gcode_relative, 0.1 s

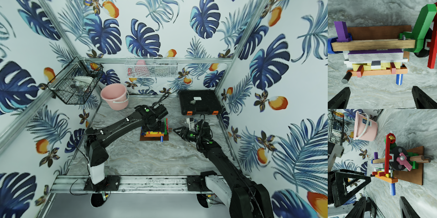R 272 -148 164, 47 79 -39, 6 -47 -88, 50. L 286 1 162, 21 -3 -98, 0 -100 4, 92. Camera -56 -61 808, 63 0 -78, 0 -100 0

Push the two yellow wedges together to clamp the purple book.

T1 G91 G1 X0.0 Y0.0 Z0.0 A0.0 B0.0 C0.0 S50.7
T2 G91 G1 X0.7 Y0.2 Z-3.2 A0.0 B-0.1 C0.1 S92.6
